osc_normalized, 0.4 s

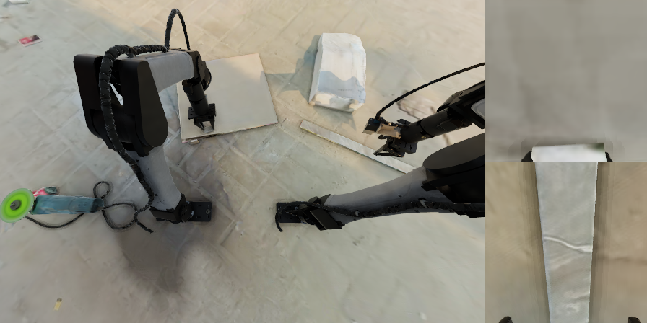R 245 -504 71, -1 0 -100, 89 -45 -1, 69. L 338 155 24, -31 -6 -95, 16 -99 1, 39. Camera 62 4 550, 24 1 -97, 1 -100 0

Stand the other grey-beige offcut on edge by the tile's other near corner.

[0.000, 0.000, 0.000, 0.000, 0.000, 0.000, -0.46, 0.003, -0.156, 0.162, 0.046, -0.390, 0.033, 0.42]
